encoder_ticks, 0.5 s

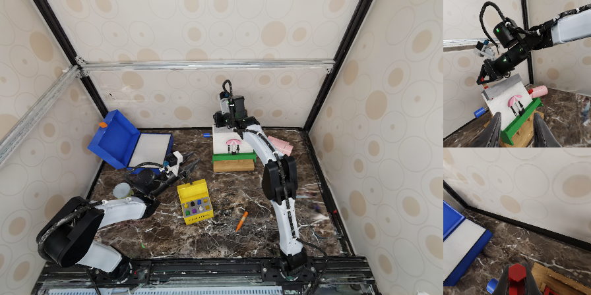R joints 21 131 125 -23 -15 9, 595 -41 252, 70 53 -47, 46 -84 -27, 13. L joints -30 87 32 67 20 5, 335 42 277, 63 -76 18, -74 -65 -15, 35. Camera -127 -55 897, 64 -1 -77, -1 -100 0
2282,3537,3466,1788,1880,2153,13,1702,3041,2407,2807,2271,2108,35

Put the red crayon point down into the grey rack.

2286,3512,3409,1822,1890,2155,25,1702,3041,2407,2807,2271,2108,36
